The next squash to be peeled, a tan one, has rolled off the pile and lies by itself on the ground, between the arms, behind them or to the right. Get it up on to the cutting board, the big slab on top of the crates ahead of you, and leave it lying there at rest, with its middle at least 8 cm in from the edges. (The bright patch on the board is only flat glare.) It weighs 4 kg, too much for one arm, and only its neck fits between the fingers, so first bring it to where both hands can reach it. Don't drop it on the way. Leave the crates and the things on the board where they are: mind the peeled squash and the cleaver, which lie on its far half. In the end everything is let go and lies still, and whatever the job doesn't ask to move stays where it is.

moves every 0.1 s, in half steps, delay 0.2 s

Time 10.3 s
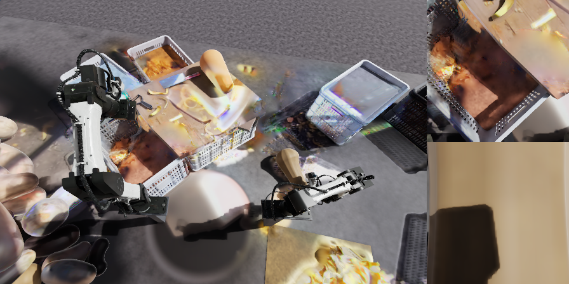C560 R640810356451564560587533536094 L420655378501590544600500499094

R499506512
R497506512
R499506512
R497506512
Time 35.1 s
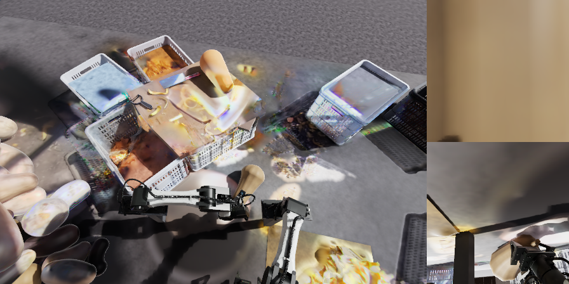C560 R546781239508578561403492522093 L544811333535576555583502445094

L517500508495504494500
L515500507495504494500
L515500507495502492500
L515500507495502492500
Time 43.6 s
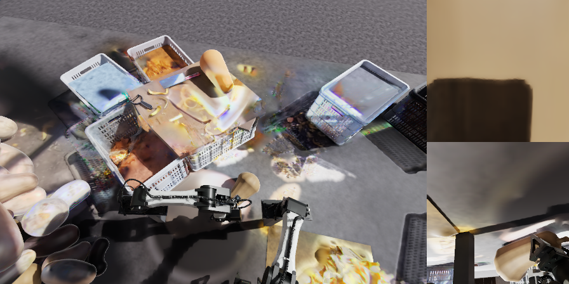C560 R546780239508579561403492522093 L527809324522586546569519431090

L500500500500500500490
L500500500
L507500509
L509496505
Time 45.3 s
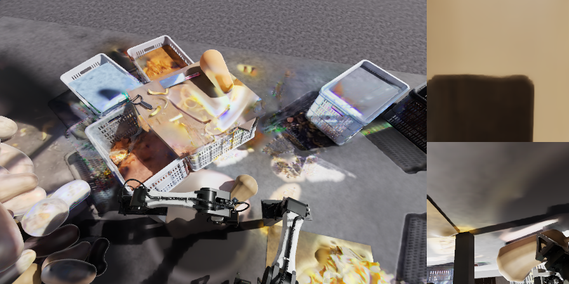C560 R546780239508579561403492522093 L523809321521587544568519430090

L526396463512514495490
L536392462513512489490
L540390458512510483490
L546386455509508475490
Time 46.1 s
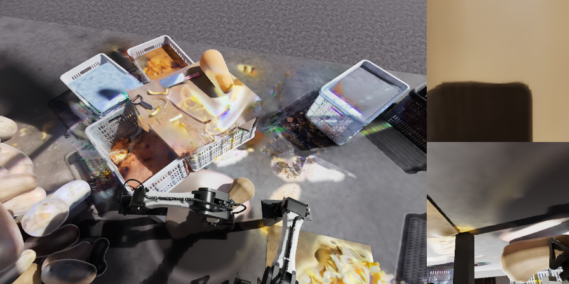C560 R546780239508579561403492522093 L516803317520589541565519426090

L538408442505500469490
L536410440503502472490
L534412440503502472490
L530416441503504474490
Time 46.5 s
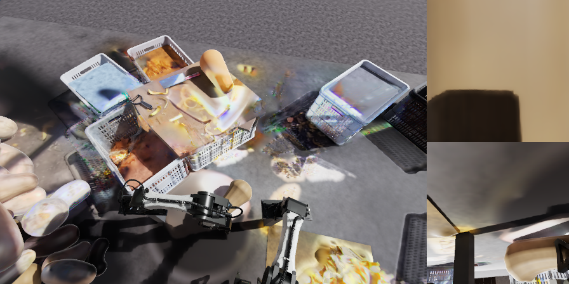C560 R546780239508579561403492522093 L514801313523589539567515427090

L524418439503506476490
L520422438504506477490
L515424436502508480490
L511426436502508482490
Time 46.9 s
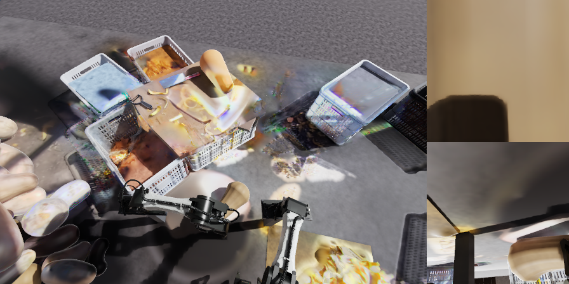C560 R546780239508579561403492522093 L511800308526589538570510429090

L507428437502510484490
L507430437500510484490
L503432437500510484490
L502432438501512486490
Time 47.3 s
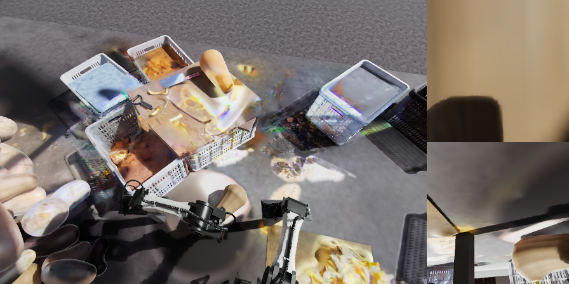C560 R546780239508579561403492522093 L507800304527589536571507430090

L500434438501512486490
L496434438499512488490
L494436438499512488490
L492438439499514490490
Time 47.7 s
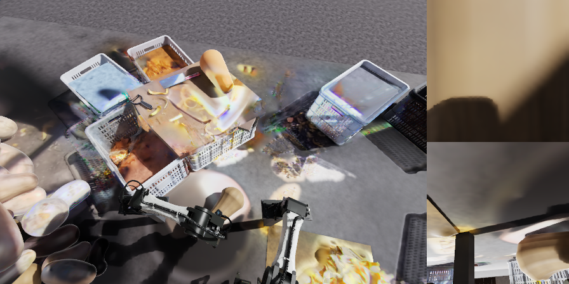C560 R546780239508579561403492522093 L503799300528590535571505430090

L490440439499514492490
L488442439499514492490
L484442439499516494490
L480444440498516496490
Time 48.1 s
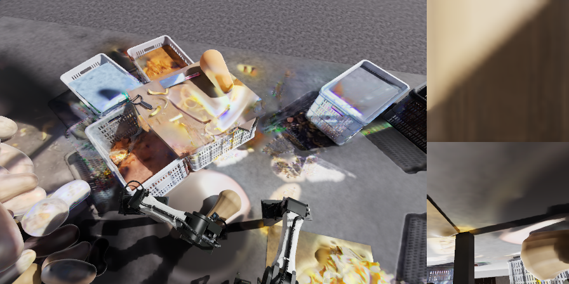C560 R546780239508579561403492522093 L498799295528590533571503430090

L476444440498518498490
L474446442498518500490
L470446443498518502490
L468448443498520504490
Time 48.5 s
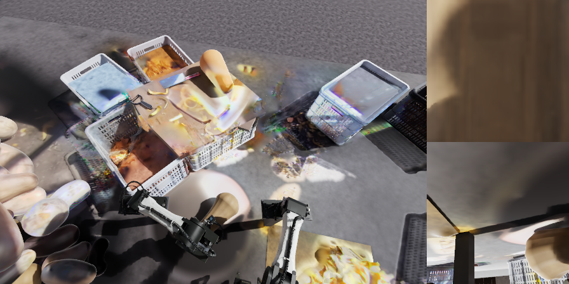C560 R546780239508579561403492522093 L494799291528591531570502429090

L464450445499520508490
L460450446499520510490
L456450446499520514490
L450452447500522516490
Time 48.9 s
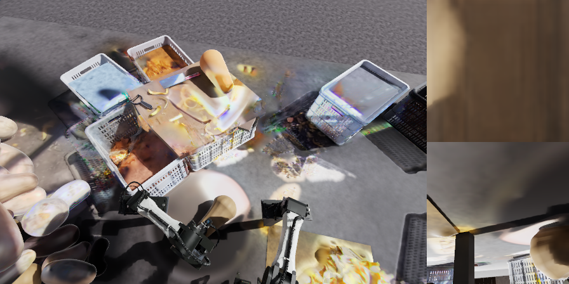C560 R546780239508579561403492522093 L490798288528591530569502428090

L446452447502522520490
L442452450502522524490
L442452446503520530490
L442452444504516536490
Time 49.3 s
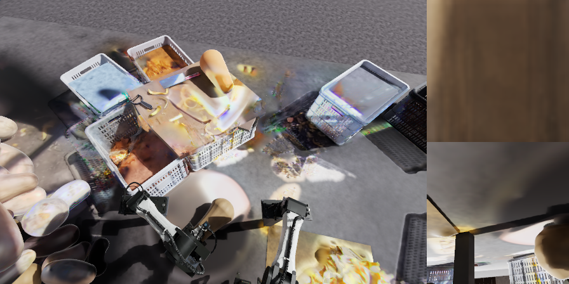C560 R546780239508579561403492522093 L486798284525592529567505426090

L449448439506510542490
L455444434507506546490
L469440435507500544490
L479436438508496541490
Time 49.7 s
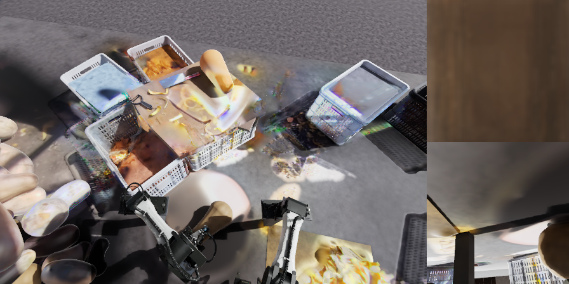C560 R546780239508579561403492522093 L483798280518593533565514426089

L491436451510492535490
L506436461511488531490
L507436453509484531490
L508438443509480531490
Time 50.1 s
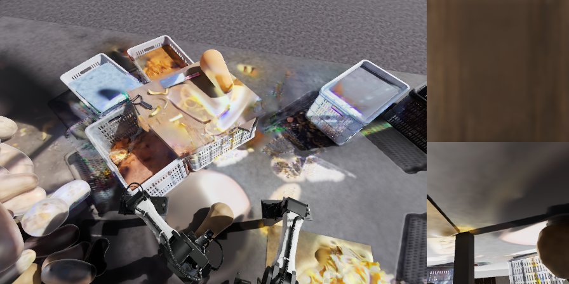C560 R546780239508579561403492522093 L486797276505592538569524431089

L490464445520490516490
L474486446530498501490
L463500454537506490490
L461504456541510486490
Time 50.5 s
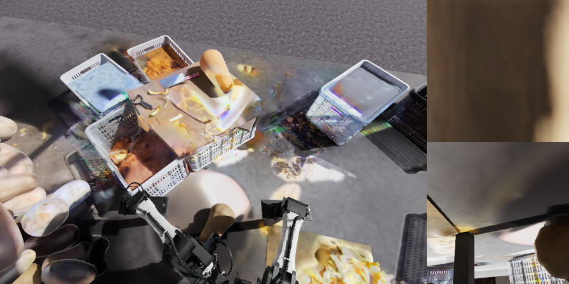C560 R546780239508579561403492522093 L491797271495591542575531442089

L468494465537510486490
L477484468535506488490
L482470478526506495490
L482464486520504500490
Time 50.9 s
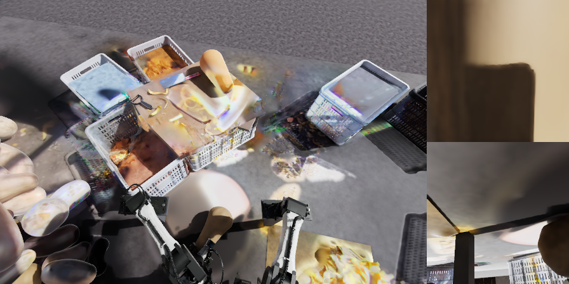C560 R546780239508579561403492522093 L488808268504583555578532446089

L479472490512502501490
L477478492510502499490
L477484494508502499490
L476488497508500499490
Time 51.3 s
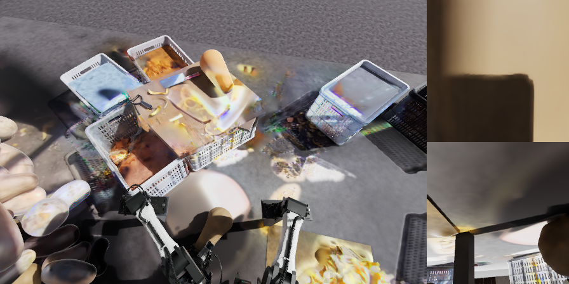C560 R546780239508579561403492522093 L488809268505580559578534447089

L476494499508500499490
L474498501506500499490
L472504503
L472504503
L472504501
L472504501
L472504503
L472502501
L472504501
L474502501
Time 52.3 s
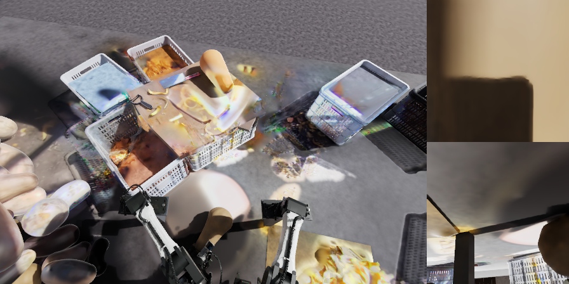C560 R546780239508579561403492522093 L488809268506580560578534447089

L474502503
L476502501501496506490
L476502501499496508490
L476502501499496508490
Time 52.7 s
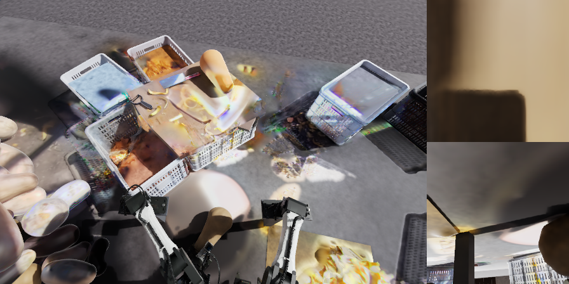C560 R546780239508579561403492523093 L488809268509578562578532447089

L476502501499496508490
L476502501499496508490
L476502501499496508490
L476502501499496508490
L476502501499496508490
L476502501499496508490
L488500505501500506514
L501498510502504502506
R502504498496506504500 L498486500502504502505
R503506494493510511500 L502468496506504501500
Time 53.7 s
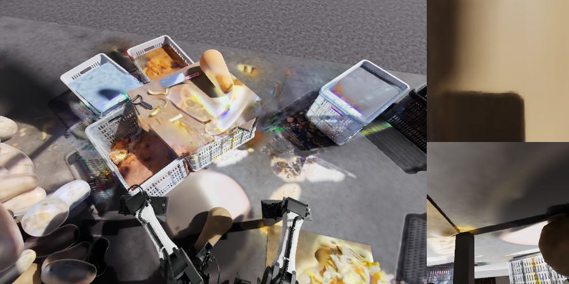C560 R546780239508579561403492523093 L488810268510578561578532447091

R507512489486520520500 L500440484506504501500
R506514477479526528500 L501416470504506500500
R502518466472532535500 L505408471498516496500
R501522456468534540500 L511404471491528495500
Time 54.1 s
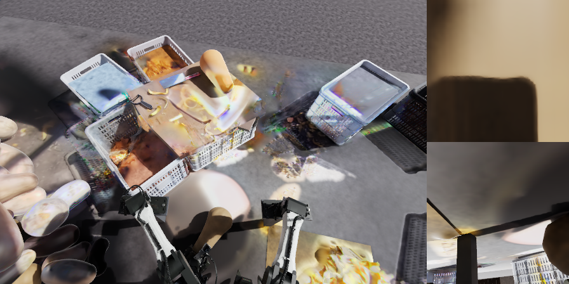C560 R547782241508579561404490525093 L485811266510579560577531445094

R503524453466536540500 L514414480485536492500
R503524451466536542500 L519432486483544490500
R501524452464538542500 L527444485478548486500
R499524450462538542500 L534450480474550481500
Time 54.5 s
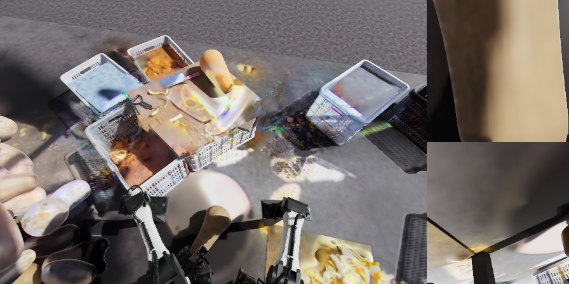C560 R549784240503585552411478541093 L481802263516582556573528437094

R497522450462538542500 L542456476494576503500
R495520450462538542500 L544462477518602522500
R491518451462536544500 L548468475536624536500
R489516451463536546500 L544466479545636544500
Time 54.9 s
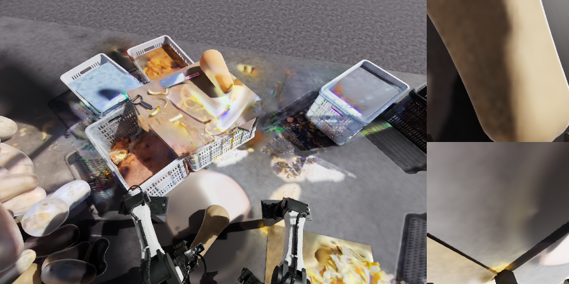C560 R552788238496591541426471560093 L478798265527587542552523418094

R487514451461536548500 L541464486551642547500
R485512451459536549500 L541464486553646549500
R483508452459536549500 L537464490558648550500
R481506452457536549500 L530464499562650554500
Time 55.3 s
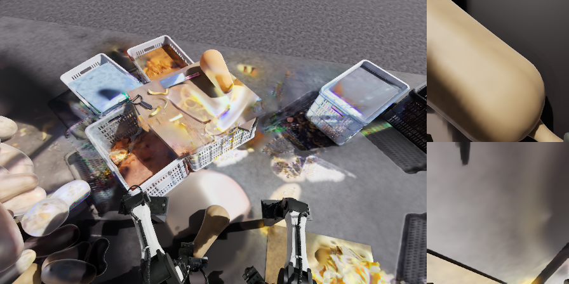C560 R554791236487594531442468574093 L480799262531587537489542410094

R481504450458534545500 L521464510568650557500
R481502454462532542500 L512466521574650559500
R479500456466526536500 L509468527577650560500
R480500466471520531500 L512470521573650559500
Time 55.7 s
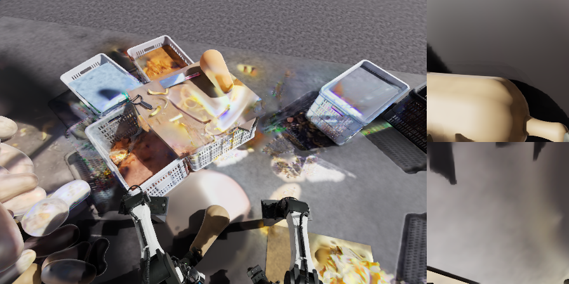C560 R555793235477595523457469585093 L483798257535588532435548441094

R484500478480514524500 L516470516568650557500
R484498482486510520500 L521470510566648557500
R484498482490506515500 L521470508551610541500
R486500485492502515500 L523470504533570523500
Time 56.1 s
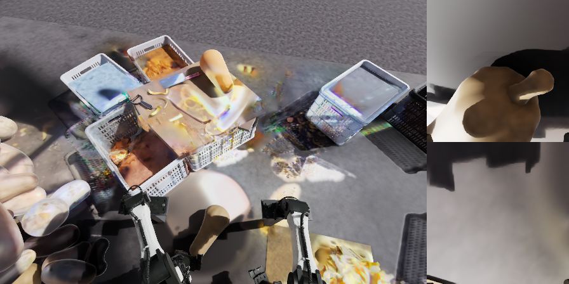C560 R555794231469594515470475592093 L480798260533587536406526523094

R486500485491502513500 L523470504521538510500
R489500489493500511500 L523470504514522503500
R493502495497500506500 L524470503510514499500
R496504502 L523470504510510499500
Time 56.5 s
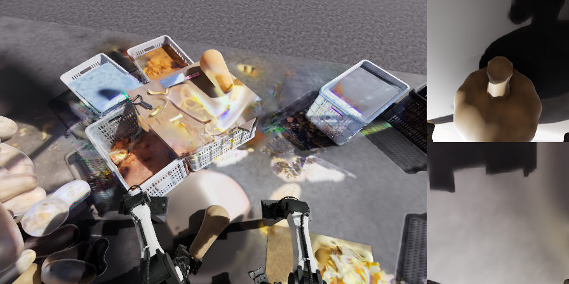C560 R554793229465593512472477593093 L480798261533587536417508555094

R501504506 L523472504508508497500
R503504508 L520474500504504496500
R503506508 L516482498
R503504508 L510492501
